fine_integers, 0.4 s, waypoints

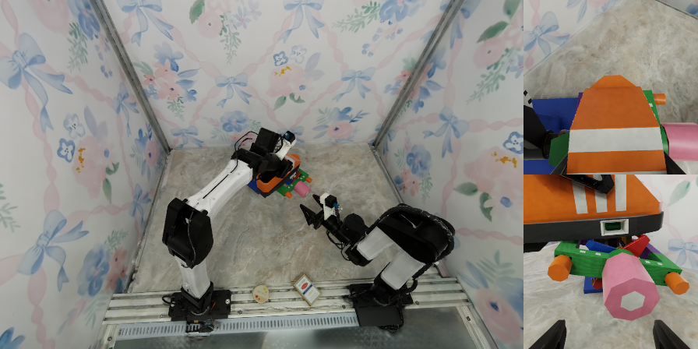R 300 -93 145, 81 59 -1, 59 -81 -1, 66. L 409 2 251, 52 -55 -66, -73 -68 -1, 58. Camera -123 113 859, 62 -3 -78, -5 -100 1
29969,-9331,14541,-18673,-5962,-18515,6620,40889,217,25135,23819,-10470,10868,5790

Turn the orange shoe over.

29957,-9403,14840,-18514,-5939,-18628,6594,38468,2667,29234,23254,-10229,11472,1733
